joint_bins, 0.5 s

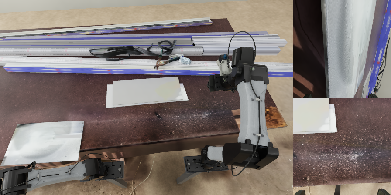R joints -13 75 91 -78 -6 -11, 281 -305 369, 48 0 -88, 0 -100 0, 76. L joints 105 144 88 -62 58 29, 51 628 42, 88 -2 -47, 47 3 88, 58. Camera -142 37 970, 53 -3 -84, -7 -100 -1

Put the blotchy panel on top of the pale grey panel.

128 128 128 128 128 128 211 111 137 116 168 147 104 160
